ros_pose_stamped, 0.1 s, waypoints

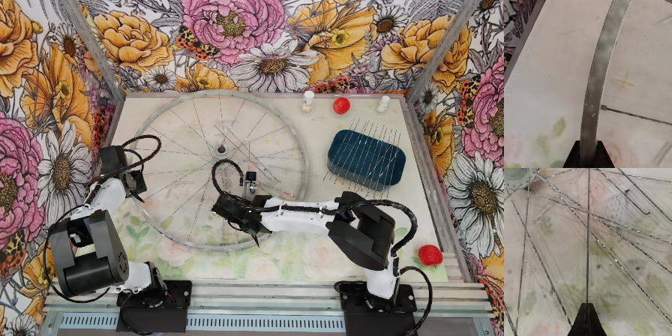R 254 54 56, 59 6 -81, 0 -100 -8, 1. L 307 422 72, 42 24 -87, 39 -92 -7, 13. Camera -124 29 928, 51 1 -86, 2 -100 -1
right_pose: {position: {x: 0.2538, y: 0.0541, z: 0.0557}, orientation: {x: -0.950, y: 0.013, z: -0.308, w: 0.036}}
right_gripper: {position: 0.0009}
left_pose: {position: {x: 0.3069, y: 0.4222, z: 0.0716}, orientation: {x: -0.951, y: -0.183, z: -0.237, w: 0.080}}
left_gripper: {position: 0.0127}

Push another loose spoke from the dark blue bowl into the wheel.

right_pose: {position: {x: 0.2676, y: 0.0615, z: 0.0447}, orientation: {x: -0.951, y: 0.001, z: -0.306, w: 0.042}}
right_gripper: {position: 0.0000}
left_pose: {position: {x: 0.3062, y: 0.4213, z: 0.0721}, orientation: {x: -0.950, y: -0.183, z: -0.239, w: 0.080}}
left_gripper: {position: 0.0080}
